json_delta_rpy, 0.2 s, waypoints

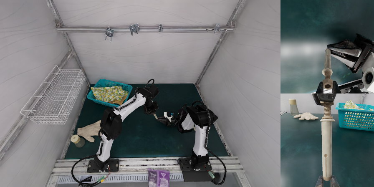R 305 -89 57, 16 98 -10, 99 -16 5, 10. L 304 -43 153, 0 -36 -93, 13 -92 36, 12. Camera -126 68 882, 65 -2 -76, -2 -100 1

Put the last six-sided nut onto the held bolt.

{"right": {"grip": 0.00}, "left": {"position": {"x": -1.6, "y": -1.1, "z": -1.8}, "rotation": {"roll": 0.4, "pitch": 3.9, "yaw": 9.5}, "grip": 0.00}}
